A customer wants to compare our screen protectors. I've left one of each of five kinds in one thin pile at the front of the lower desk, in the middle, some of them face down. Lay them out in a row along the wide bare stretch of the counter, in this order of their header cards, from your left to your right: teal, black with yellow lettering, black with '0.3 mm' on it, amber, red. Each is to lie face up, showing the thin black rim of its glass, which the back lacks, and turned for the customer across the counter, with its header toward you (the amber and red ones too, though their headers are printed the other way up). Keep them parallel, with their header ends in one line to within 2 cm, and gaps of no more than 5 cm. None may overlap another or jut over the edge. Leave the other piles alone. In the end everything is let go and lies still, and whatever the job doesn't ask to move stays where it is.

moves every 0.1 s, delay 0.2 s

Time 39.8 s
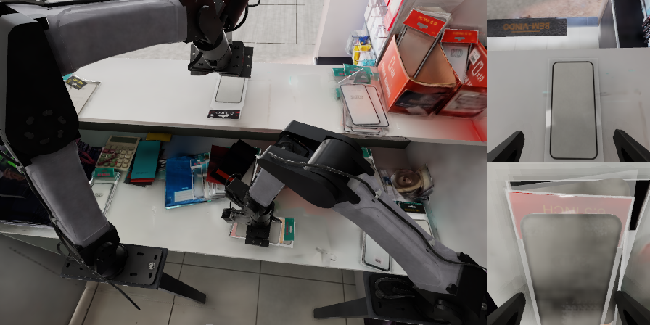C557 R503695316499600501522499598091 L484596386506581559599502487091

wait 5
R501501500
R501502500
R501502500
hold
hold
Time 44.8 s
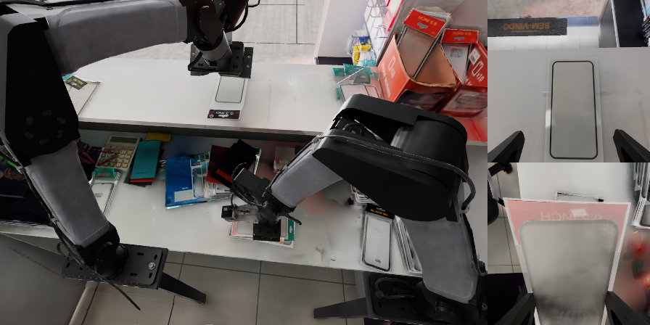C557 R505666312488598514508486599070 L484596385507581558599501486091

R490455513521489511500 L512487487497502476500
R492459512520490510500 L513489488497503477500
R492456512520490511500 L515488487497503476500
R491453512521490512500 L517487486497504475500
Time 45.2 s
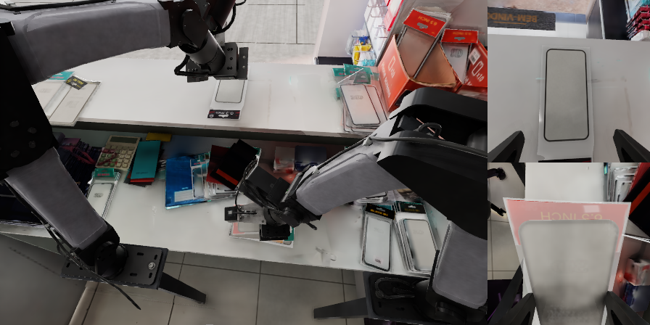C557 R506654311478594525499474596070 L484595380519582555598487486091

R493457512519491511500 L516488486497504477500
R492453513520490511500 L516485486497504475500
R492452513521490511500 L517483486497504474500
R494456512520491510500 L516484486497505476500
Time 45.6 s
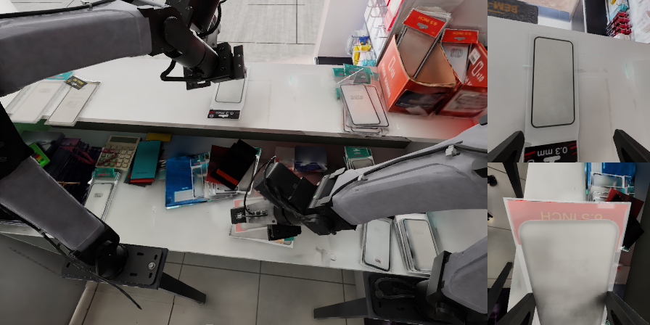C557 R507641311467588534492461592070 L485593375534579551594469486091

R494453513521491510500 L517482486498505475500
R494450514521491510500 L518481485498506474500
R495453513520492510500 L516482485498505476500
R496450514520492511500 L516480485498506475500
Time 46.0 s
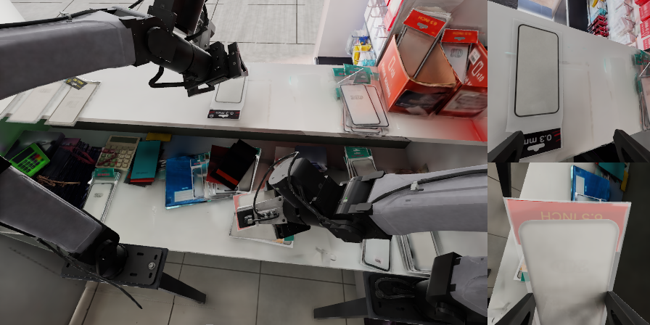C557 R508630310456579542485448584070 L487591371549573548586451486091

R497451514520491510500 L517478484498506474500
R497455514518492509500 L515479486498506476500
R494452514518491511500 L516477485498507475500
R493452514518489512500 L516476485498507474500
